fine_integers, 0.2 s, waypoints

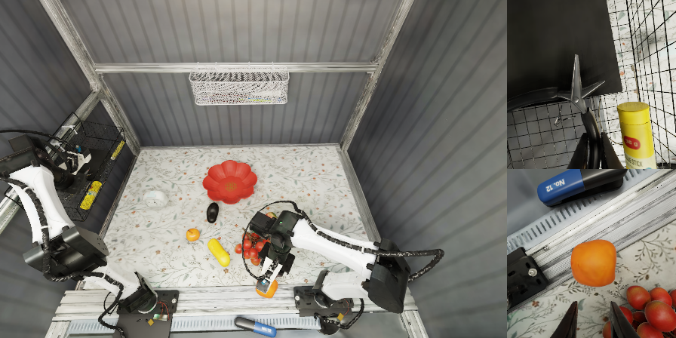R 59 -122 117, -30 16 -94, 50 87 -1, 30. L 301 512 290, 37 18 -91, -16 -95 -26, 10. Camera -129 -63 893, 63 -1 -78, -2 -100 -1
5854,-12243,11674,-7197,-27035,-1132,3039,30070,51157,28958,-28518,3090,-5246,1006

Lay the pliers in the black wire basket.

5849,-12240,11676,-7172,-27038,-1138,3154,30076,51174,28913,-28454,3001,-5261,0
